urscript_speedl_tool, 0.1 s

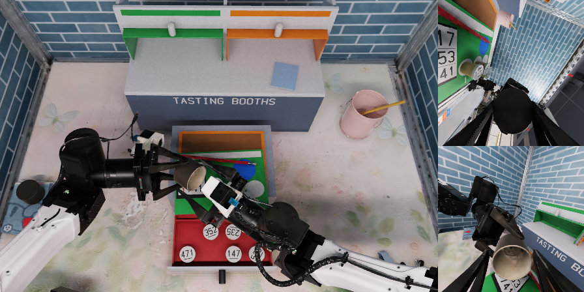R -50 607 238, -81 -7 58, 58 -21 79, 68. L -76 617 258, 99 9 7, 6 -93 35, 55. Camera 867, -1 89 45, 100 1 0

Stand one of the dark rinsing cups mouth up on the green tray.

speedl(in_tool([0.000, 0.000, 0.000, 0.00, 0.00, 0.00]), a=5) # right
rq_move(99) # right
speedl(in_tool([0.000, 0.000, 0.000, 0.00, 0.00, 0.00]), a=5) # left
rq_move(120) # left
